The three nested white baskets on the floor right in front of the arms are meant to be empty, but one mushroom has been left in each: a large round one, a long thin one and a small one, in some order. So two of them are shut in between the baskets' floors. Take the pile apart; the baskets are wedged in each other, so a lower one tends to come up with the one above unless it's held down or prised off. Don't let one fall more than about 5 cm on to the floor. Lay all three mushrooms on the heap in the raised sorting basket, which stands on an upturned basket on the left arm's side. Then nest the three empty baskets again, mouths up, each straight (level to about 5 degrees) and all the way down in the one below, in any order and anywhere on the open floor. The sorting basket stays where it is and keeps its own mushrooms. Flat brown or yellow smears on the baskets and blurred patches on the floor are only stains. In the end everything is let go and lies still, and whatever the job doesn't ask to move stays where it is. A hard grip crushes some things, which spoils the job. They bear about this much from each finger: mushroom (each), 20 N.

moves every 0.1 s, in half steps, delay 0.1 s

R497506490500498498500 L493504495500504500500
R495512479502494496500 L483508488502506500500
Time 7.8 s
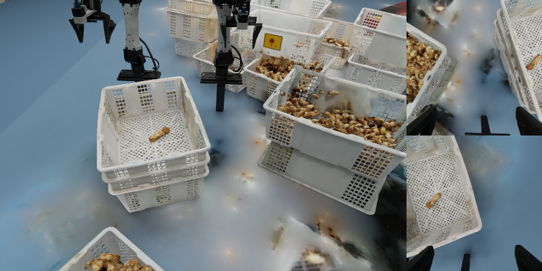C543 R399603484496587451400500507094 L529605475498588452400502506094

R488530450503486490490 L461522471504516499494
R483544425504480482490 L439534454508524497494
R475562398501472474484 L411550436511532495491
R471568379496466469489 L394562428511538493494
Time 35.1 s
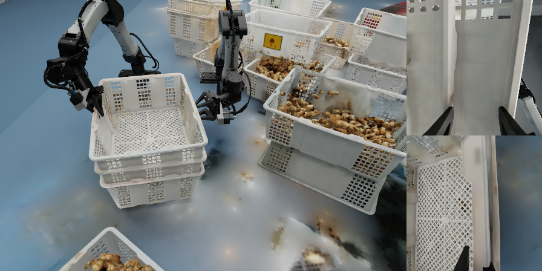C543 R406651436541581458409536479012 L489657450414507449494400496054

R508502501 L498502504502502500516
R508502501 L498502504502502500516
R508502501 L498502504502502500516
R508502501 L498500504502502500516
R508502501 L498500502502502500516
R508502501 L498500502502500500516
R508500501 L498498502500500502515
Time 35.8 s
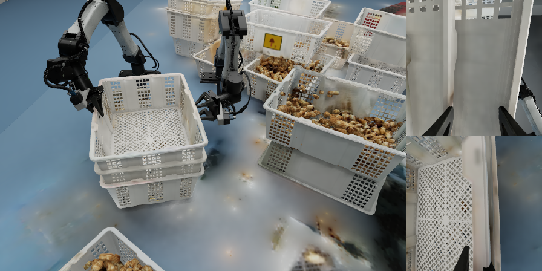C543 R406651436541581458409536479012 L489658450414508450494400495054

R508502501 L500496500500500502515
R508502501 L500496500500500502515
R506500501 L500496500500500502515
R506500501 L500496500500500502515
R506500501 L500496500500500502496
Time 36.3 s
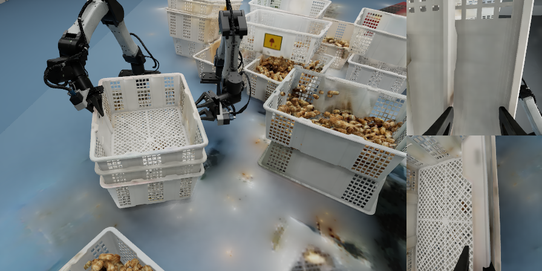C543 R406651436541581458409536479012 L489658451414508450494400495055

R506500501 L500494498
R506500501 L500494498498500500491
R505502505 L501490496496500499494
R505506509 L499486496494500499500
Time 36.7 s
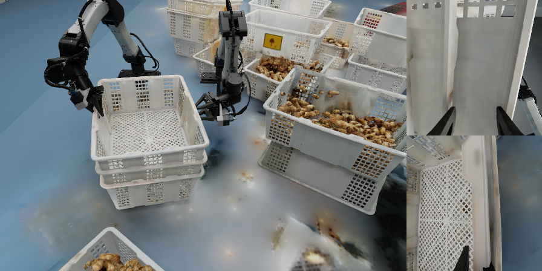C543 R407650435541580456409534476012 L489660451414509450494400492045

R502508512507502495490 L499484496494500499500
R502508512506502497490 L501484496494500499500
R502508512506502497490 L501486496494500499500
R503508510506502497490 L501486496494500499500
R503508510506502497490 L499486496494500499500
R503508510504502497490 L499486496494500499500
R503508510504500497490 L501486496494500499500
R503508510504500497490 L501486496494500499500
R503508510504500497490 L501486496
R503508510504500497490 L501488496
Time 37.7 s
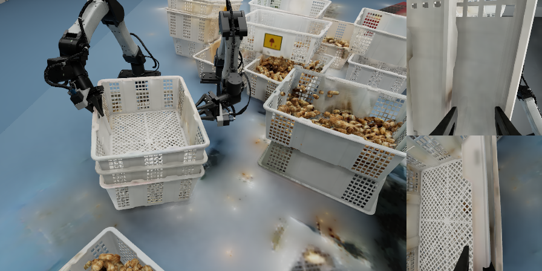C543 R407650435542580456409535477012 L489659451414508450494400493045

R503506508 L501490496
R503506506 L501494496
R503504504 L501494496
R504502502 L501496496
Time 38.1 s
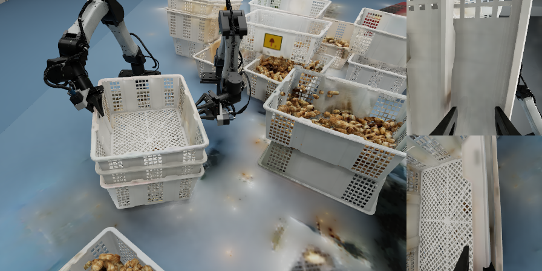C543 R407651436542580457409536478012 L489659451414508450494400493045

R504502502 L501494496
R504500501 L501496496
R504500501 L500496498
R504500501 L500496498
R504500501
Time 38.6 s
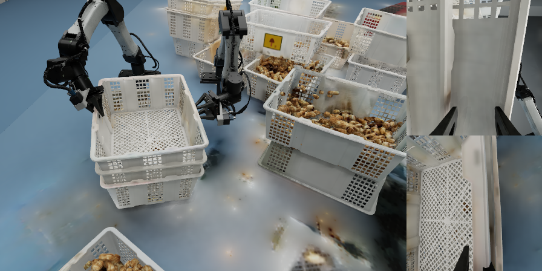C543 R407651436542580457409537479012 L489658451414508450494400494045

R504500501
R504500501
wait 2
L498504498
L494508497
R502500500 L494514497498500500506
R500500500 L492518497498500500506
R496500498 L490518497498500500505
R492502497 L488518496
R491502495 L486520496
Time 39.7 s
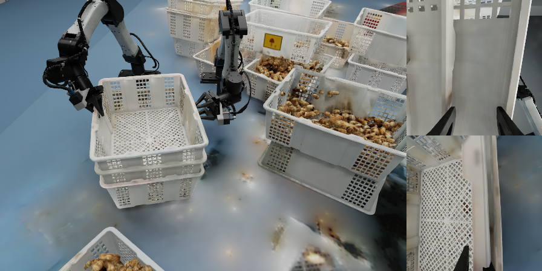C543 R406651436543579457410538479012 L489658450414507450494400495050

R487502494 L482522496
R485502492 L482524496
R483502490 L480526495
R484502486499496504490 L482526496504498501507
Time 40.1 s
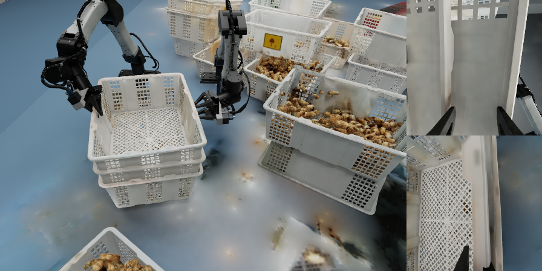C543 R405651436543579457410538480012 L487657450413507451494400497050

R484502484498494504490 L483526494506498501507
R486506482499494504490 L485524494506498501509
R486510482499494504490 L485524494506496501506
R488514484499494504490 L486524496506496501510
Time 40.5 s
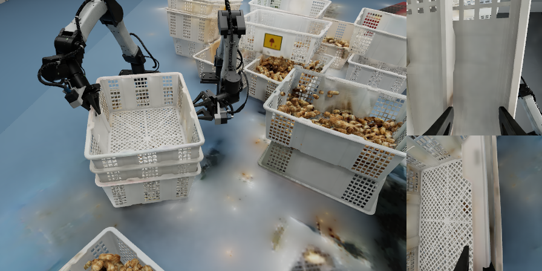C543 R404649436543579456410538480012 L486656449413506451494400498054

R488516486499494504490 L486524496506496501510
R490516487499494504490 L488522496506496501514
R492516485499494504490 L490520497506496501513
R494516485499494504490 L492518497506496501516
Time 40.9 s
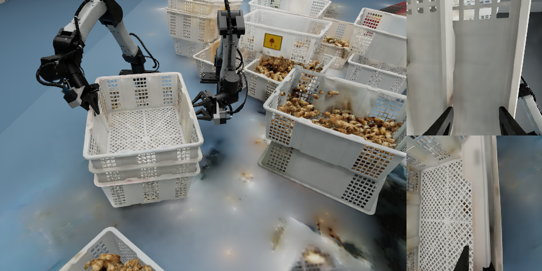C543 R403649436543579457410538480012 L485656449413506451494400498055

R494516485499494504490 L492518497506496501516
R494514487499494504490 L492514497506496501519
R495514491 L494514499506498501519
R494512497 L494512501508500501519
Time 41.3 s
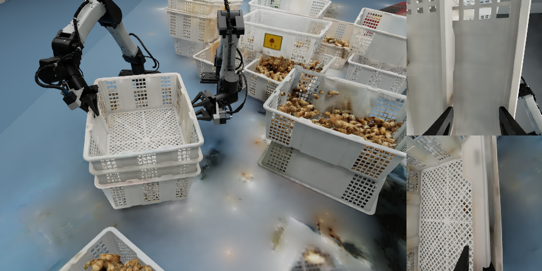C543 R403650434544579457410538479012 L485656449414507450493400498055

R494508499 L494512501508500503519
R494504501 L494510501506500503519
R494502501 L494508501506500503519
R494502501 L494508501506500503519
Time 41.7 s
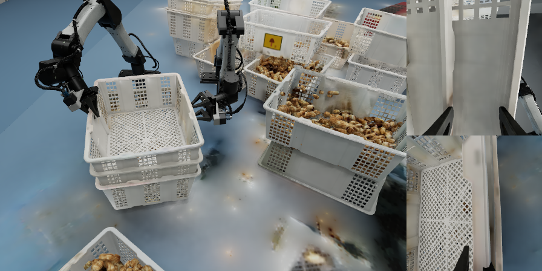C543 R403651434544579458410538478012 L485657449414507450493400498055

R496502501 L494508501506500503519
R496502501 L496508501506500503519
R496502499 L496508501506500503519
L496508501504500502519
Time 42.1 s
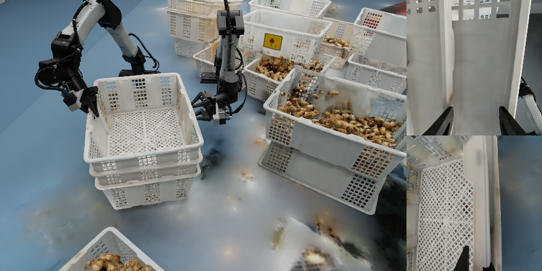C543 R403651434544579457410537477012 L485657449414507450493400497055

L498508502504500502519
L498506500504500501519
L500504500502500500519
L500502500500498500519
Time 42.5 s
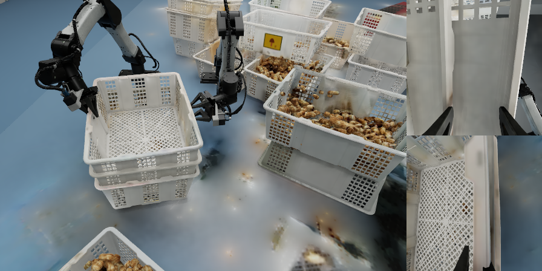C543 R402651434543580458410536477012 L484657449414507450494400496055

L500502500500498500519
R502504500 L502500500500498500519
R502508500 L502496500500498500519
R502514500 L502492500500498500519
R502518500 L502490500500498500519
R502522500 L502488500500498500514
R502524500 L502486500500498500514
R502524500 L502486500500498500508
R502524500 L502484500500498500508
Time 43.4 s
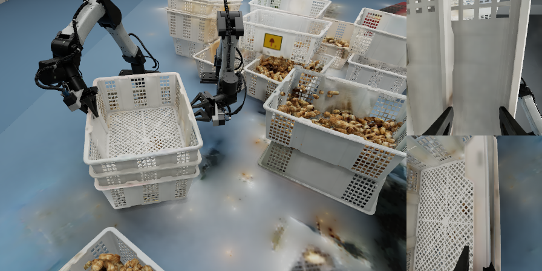C543 R402651434543580457410536477012 L484657449414507450494400495055

R502524500 L502482500
R502524500 L502480500
R502520502 L502478500500500500494
R503516504 L502474500498500500494
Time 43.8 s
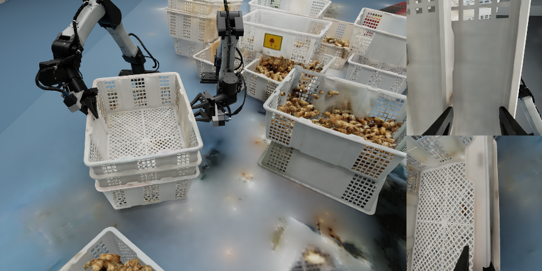C543 R402653434542580457409536477012 L484658449414508450495400493055

R501510504 L502470500494500499490
R501502504 L502468500490500497495
R503496504 L502466500486500496500
R503494504 L504468501485500494500
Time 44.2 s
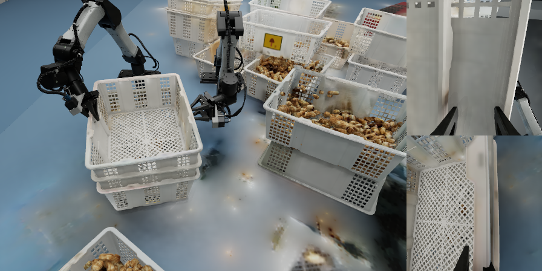C543 R402655434542580457410536477012 L484659449414509450497401488044

R503494504 L504468501485500494500
R504494502 L504468501485500494500
R504494502 L504470501485500494500
R503494504 L504474501485500494500
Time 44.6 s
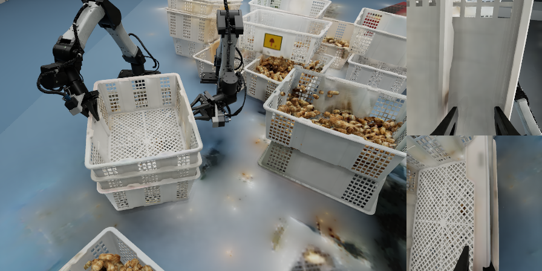C543 R402655434542580457410536477012 L484658449414509450497401488044

R503494504 L502476500485500494500
R504494502 L502476500485500494500
R502494502 L502478500484502496500
R504494502 L502482502486502496500
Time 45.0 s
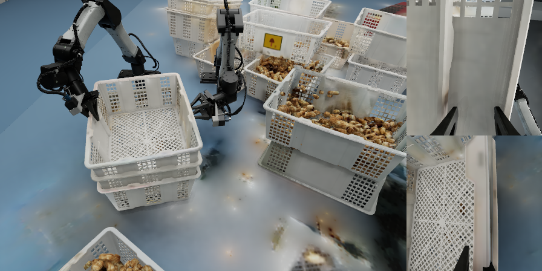C543 R402655434542580457410536477012 L484657449414509450496401489044

R504494502 L502484502486502496500
R502494502 L502484502486502496500
R502494502 L502484502486502496500
R504494502 L502484502486502496500
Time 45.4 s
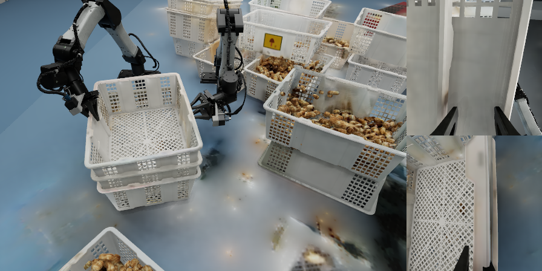C543 R402655434542580457409536477012 L484656449414509450496401490044

R504494502 L502484502488502496500
R501494504 L502484502488502496500
R502494502 L502484502488502496500
R504494502 L502486502488502496500
R504494502 L502486502488502496500
R502494502 L502486502490502497500
R502494502 L502486502490502497500
R504494502 L502486502490502497500
R504494502 L502488502490502497500
R504494502 L502488502490502497500
R502494502 L502488502490502497500
R502494502 L502488502490502497500
R504494502 L502488502490502497500
R504494502 L502488502490502497500
R504494502 L502488502490502497500
R502494502 L502488502492502499500
R502494502 L502488502492500499500
R504494502 L502488502492502499500
R502494502500502500490 L502494502492502499500
R500494502499502504490 L502500502492502499500
R498494502499502506490 L502504502492500499495
R494494501499502510490 L502510502492502499495
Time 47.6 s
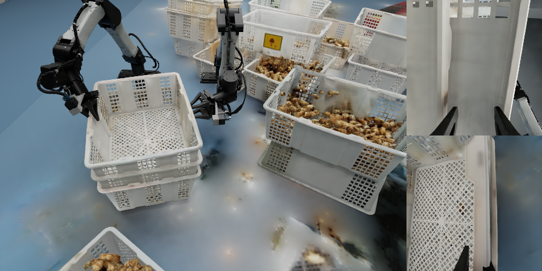C543 R402655434542580457409536477012 L484656449414508450495400492041

R490494501498502512490 L500518502494502497495
R486494498496502514490 L498524502
R480494497496502518490 L494528501
R476494495495502520490 L490532499
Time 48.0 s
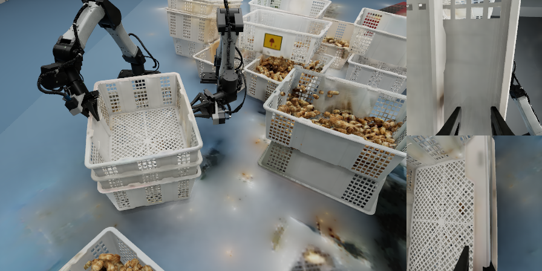C543 R402655434542580458409535477012 L484655448414508450495400494036

R472494494495502520490 L486530498
R469492494493502519490 L482526498
R469490492494502517490 L480520495
R469488490494500515490 L478518495
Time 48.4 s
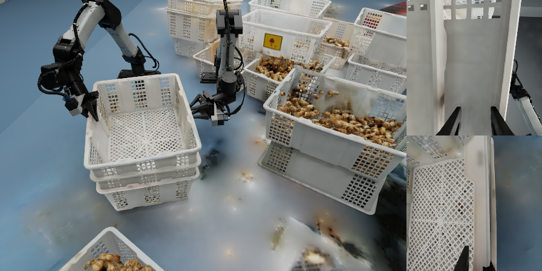C543 R400656434539582458408532478013 L483657449414508450495400493036

R471486490493500511490 L479516493
R473484488493500511490 L481516493
R477484489493500509490 L485516494
R481484488493500509490 L489516493
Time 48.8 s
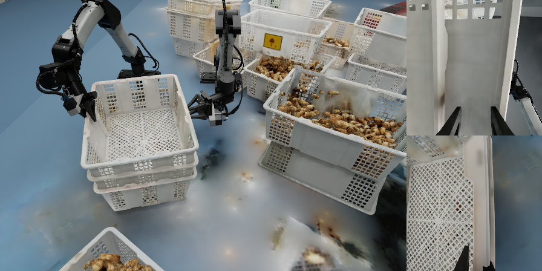C543 R398656434537583458407530478013 L481657449414509450494400493036

R483484488493500507490 L491516493
R483484488493500507490 L491514493
R485484488493500507490 L491514493
R485484488493500507490 L491514493
R485484488493500507490 L491514493
R485484488493500507490 L491514493
R485484488493498507490 L491514493
R485484488493500507490 L491514493
R485484488493500507490 L491514493
R485484488493500507490 L493514493
R485484488493500507490 L493514493
R485488490496500503490 L499514494
R483492490498500502490 L505514495
R485498494500500498490 L514512498
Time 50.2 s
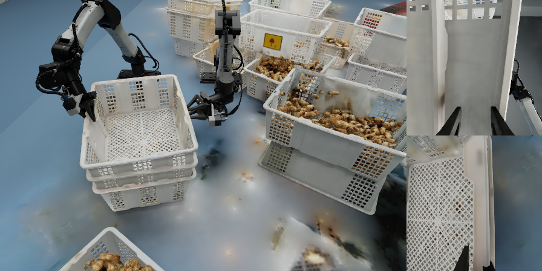C543 R398655434536583457407529478012 L481658448414508450494400494036

R486508496503502494490 L524510499
R486514498503504490490 L530512500
R486518500505504489490 L536514499
R482514498504506488490 L535514496500496500514
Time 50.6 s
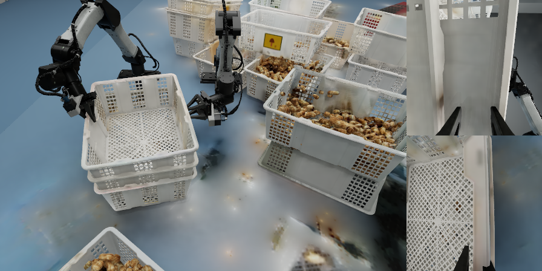C543 R398657434538583460408531478012 L481657449412507452494400495036

R480510497504506488490 L529514494502496500514
R476504497501506492490 L525516493502494500527
R472502494501508496490 L525518493504494501520
R470500496498508498490 L525518493504494501530
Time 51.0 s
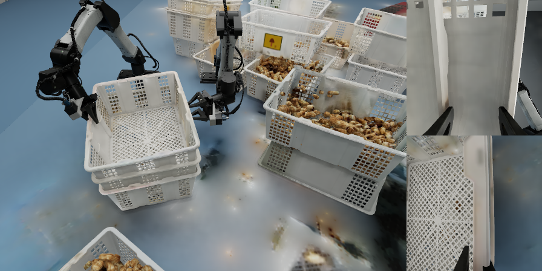C543 R400659435542582462409536478012 L482657449412507452494400497054

R470498494498508498490 L525518493504494501530
R470498494498508498490 L519516494504496501539
R470498494498508498490 L519516494506496501539
R471498492498508498490 L517514494506494501539
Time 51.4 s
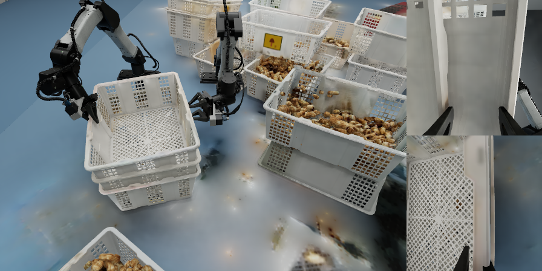C543 R400660436543583463410537478013 L482658449412506453494400497054

R475494489496508499490 L515510496506494501538
R473490488494508501490 L513506494504494501538
R473490488494508503490 L511506495504494499538
R473492488496508503490 L509506495504494499538
